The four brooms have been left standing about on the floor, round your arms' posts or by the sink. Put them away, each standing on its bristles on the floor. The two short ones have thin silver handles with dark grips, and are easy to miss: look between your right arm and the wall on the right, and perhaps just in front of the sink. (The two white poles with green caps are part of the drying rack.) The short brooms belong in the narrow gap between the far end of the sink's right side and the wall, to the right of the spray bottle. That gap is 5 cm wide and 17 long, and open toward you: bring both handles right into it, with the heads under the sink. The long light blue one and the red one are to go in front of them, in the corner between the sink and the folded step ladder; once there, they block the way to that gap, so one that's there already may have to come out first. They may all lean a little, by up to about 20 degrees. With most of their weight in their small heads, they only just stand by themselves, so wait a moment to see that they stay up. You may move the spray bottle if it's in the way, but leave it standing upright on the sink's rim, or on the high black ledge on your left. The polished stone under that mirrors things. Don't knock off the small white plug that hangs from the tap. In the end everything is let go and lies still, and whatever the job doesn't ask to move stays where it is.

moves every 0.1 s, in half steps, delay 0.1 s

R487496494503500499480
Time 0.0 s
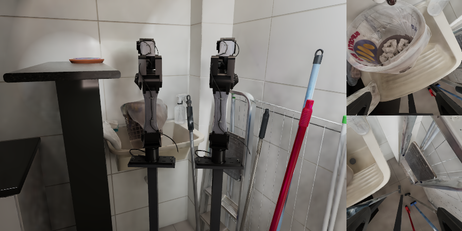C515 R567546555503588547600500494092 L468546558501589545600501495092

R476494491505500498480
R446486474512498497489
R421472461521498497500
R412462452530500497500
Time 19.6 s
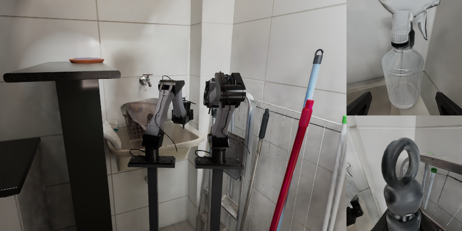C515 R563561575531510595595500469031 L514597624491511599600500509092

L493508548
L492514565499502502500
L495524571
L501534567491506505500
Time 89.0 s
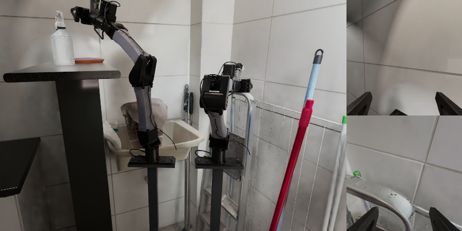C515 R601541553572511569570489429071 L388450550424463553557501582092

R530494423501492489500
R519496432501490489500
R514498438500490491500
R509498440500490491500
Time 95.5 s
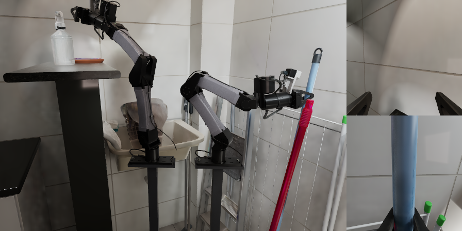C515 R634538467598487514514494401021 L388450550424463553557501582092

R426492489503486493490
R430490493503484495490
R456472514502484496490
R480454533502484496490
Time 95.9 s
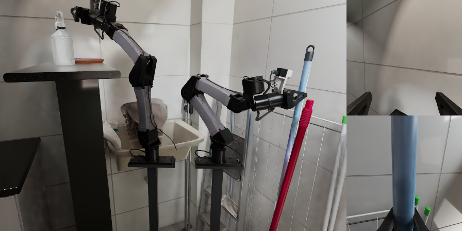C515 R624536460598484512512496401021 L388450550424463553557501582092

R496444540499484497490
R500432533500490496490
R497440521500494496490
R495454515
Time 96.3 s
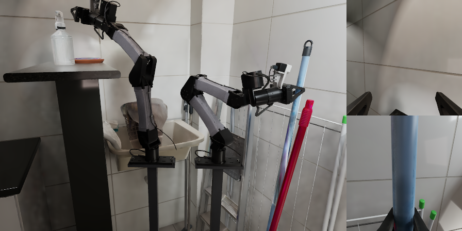C515 R623531464597484518518498402021 L388450550424463553557501582092

R492466507
R493472506495502496490
R493472506496502494490
R493472506496502494490
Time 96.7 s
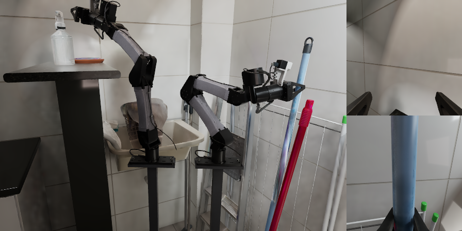C515 R624530465597485519519499402021 L388450550424463553557501582092

R493472506494502493490
R491470505494502493490
R490470506494502493490
R493476506494502493490
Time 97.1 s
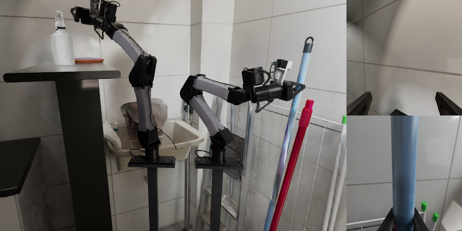C515 R623529465597485519519499402021 L388450550424463553557501582092

R495484502495500496490
R500494500
hold
R501506498
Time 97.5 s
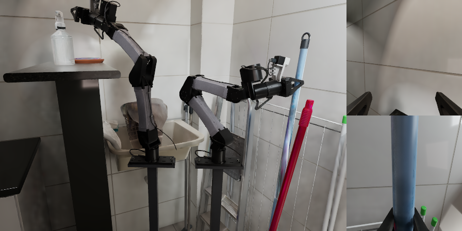C515 R622525466597482519518496402021 L388450550424463553557501582092

R501506498
R501506498
R503504499
R502504501
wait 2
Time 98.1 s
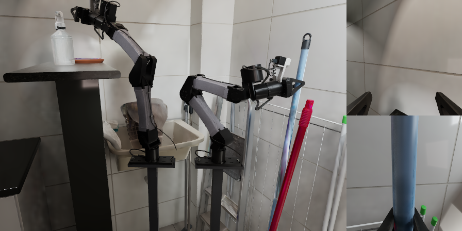C515 R623526465597483519518497402021 L388450550424463553557501582092

hold
hold
hold
hold
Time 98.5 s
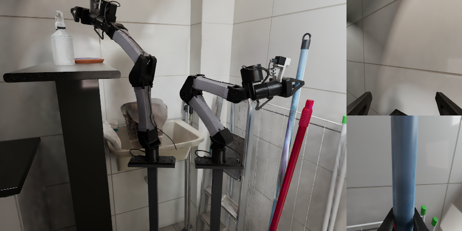C515 R623526466597483519519496402021 L388450550424463553557501582092

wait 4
R499502502
R500502504
R501504512501502498490
R502504519
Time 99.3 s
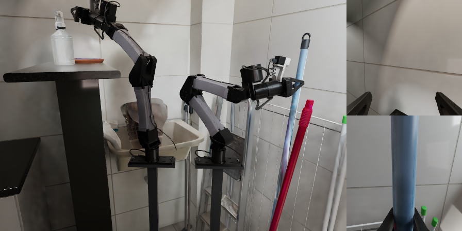C515 R623526466596483520519496402021 L388450550424463553557501582092

R505504527503506499490
R506508525504510500490
R509514524506514501490
R509520522507518503490
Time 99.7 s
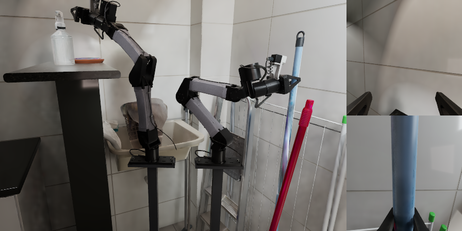C515 R623523473595479523523494403021 L388450550424463553557501582092

R510524525507520503490
R510526525508522506490
R507526523508522506490
R505524522508524506490
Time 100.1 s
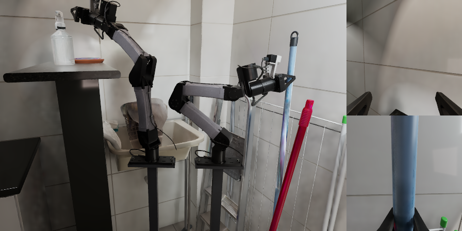C515 R623523483594477523523495403021 L388450550424463553557501582092

R500524518506526505490
R498522519505526504490
R493518514503528504490
R490514513501528503490
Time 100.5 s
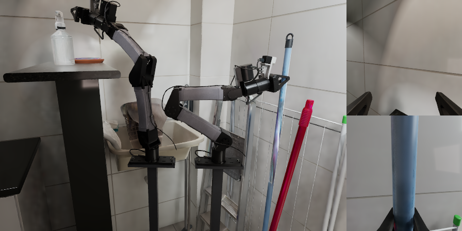C515 R621524493595477521521499402021 L388450550424463553557501582092

R485510508499526502490
R483508508500526500490
R480508508498526499490
R477506511498524499490
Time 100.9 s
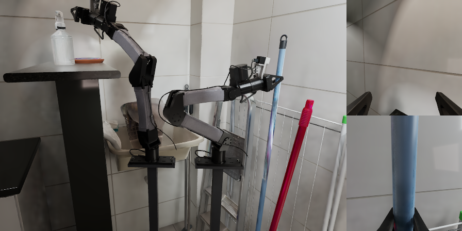C515 R618525500596477518518500402021 L388450550424463553557501582092

R473502510500522500490
R471496506501522498490
R466492506504522497490
R463490507504520495490
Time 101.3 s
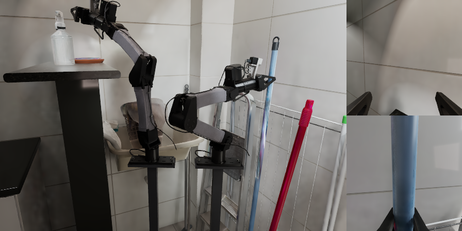C515 R613526507596479516516498401021 L388450550424463553557501582092

R460488505506516496490
R458488504506514496490
R457488506505510498490
R455492510502506501490
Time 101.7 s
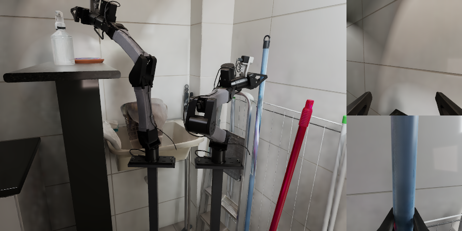C515 R605524512596477515516499401021 L388450550424463553557501582092

R455494510498502504490
R454500513493498506490
R457506521490492506490
R458512529488488507490
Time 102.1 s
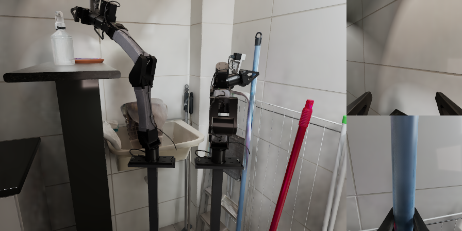C515 R597521515595477520521502402021 L388450550424463553557501582092

R460514538490484506490
R457514548493478506490
R454512564496474503490
R448508577502468501490
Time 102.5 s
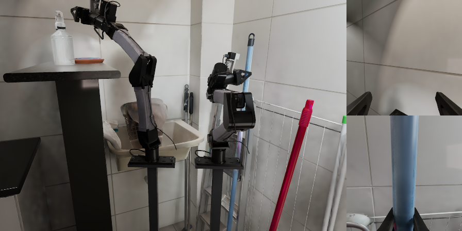C515 R590522521594482530530499405021 L388450550424463553557501582092

R443504601504466497490
R436498620503464495490
R436496640501466494490
R435492651502466492490
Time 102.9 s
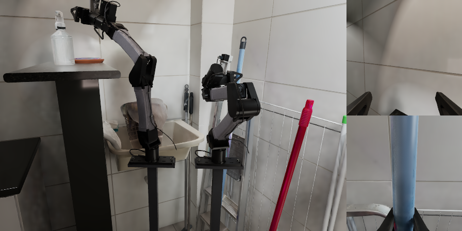C515 R583525535590485541542501409021 L388450550424463553557501582092

R440496655502466492490
R442500660503464493490
R445502658503466493490
R450506658504468495490
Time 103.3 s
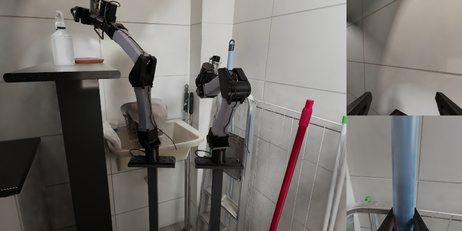C515 R576526557585485551551498414021 L388450550424463553557501582092

R454510644504470497490
R461510630503474499490
R465510612503476499490
R467512602501478498490
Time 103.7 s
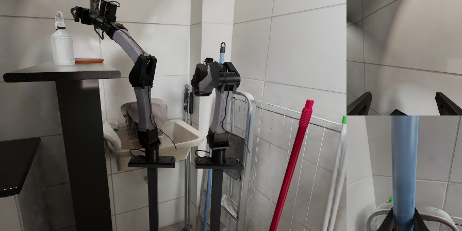C515 R569529578579484559559500419021 L388450550424463553557501582092

R471514590499480497490
R473516580497484496490
R477514567495486496490
R480512557495486496490
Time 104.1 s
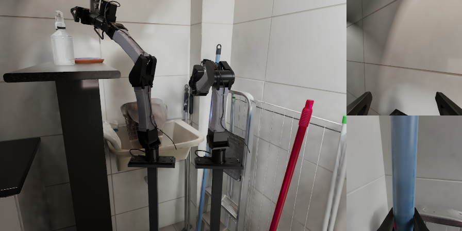C515 R566531589576483563564502423021 L388450550424463553557501582092

R483508545495488496490
R485504537497490496490
R488502530496490498490
R491500524496492498490
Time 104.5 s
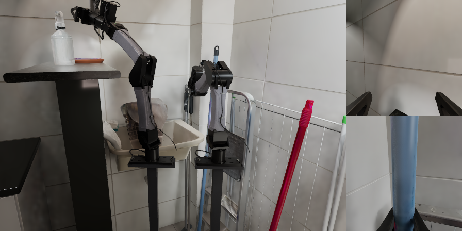C515 R564532593575483564565501424021 L388450550424463553557501582092

R490500522496492498490
R490500522497492496490
R491500520497492496490
R491502518496492498490
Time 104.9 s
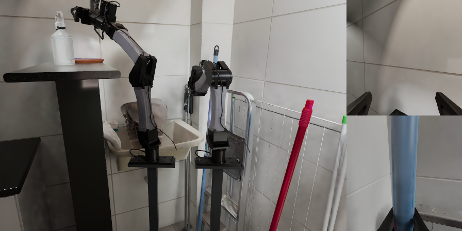C515 R564532594574483565566501425021 L388450550424463553557501582092

R494504513496494498490
R498506508
R501506503
R502504501
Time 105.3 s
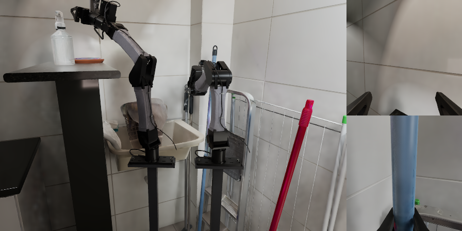C515 R563532596572483568569500427021 L388450550424463553557501582092

hold
hold
hold
hold
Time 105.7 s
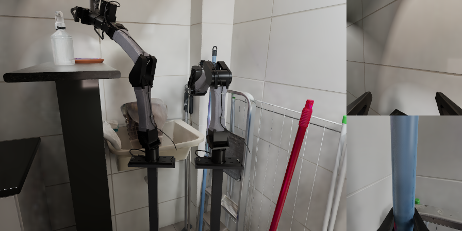C515 R563533596572484568569499427021 L388450550424463553557501582092

hold
R503508499
R503518499
R501526498
R502532496
R501528494
R502522492
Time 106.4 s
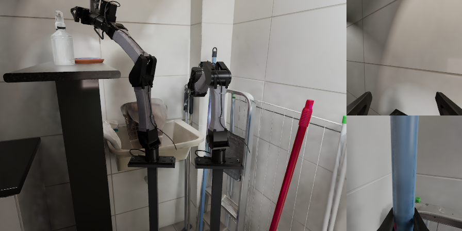C515 R563535597572484568568499427021 L388450550424463553557501582092

R502516492
R502516492
R502516492
R502516492
R501516494
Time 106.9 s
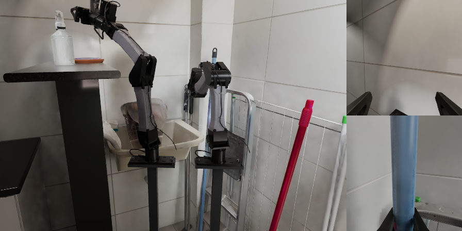C515 R563535597572483567568499427021 L388450550424463553557501582092

R499516497
R500516500
R500516500
R500516500
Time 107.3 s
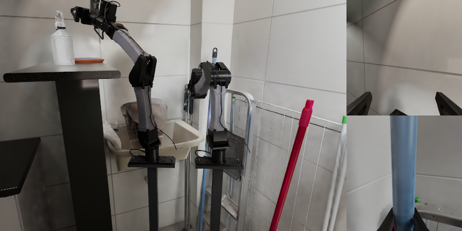C515 R563535596572482567569500427021 L388450550424463553557501582092

R502516501
R502516501
R503516504
R504518506
R506520516
R509522524495502502490
R511524538494502504490
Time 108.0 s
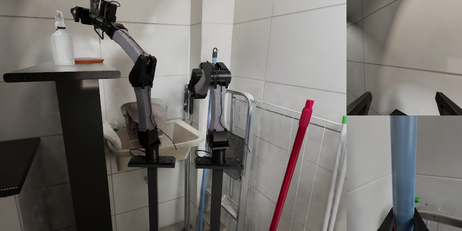C515 R563535596571481567569500427021 L388450550424463553557501582092

R508526553492500503490
R508526562489500504490
R509528564489500504490
R509528566489500504490
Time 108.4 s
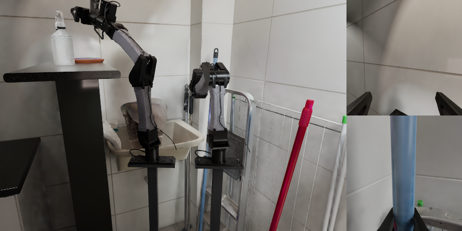C515 R566536602572481567568499427021 L388450550424463553557501582092

R509528566489498504490
R509528566489498504490
R509528566488498506490
R509528566488498506490
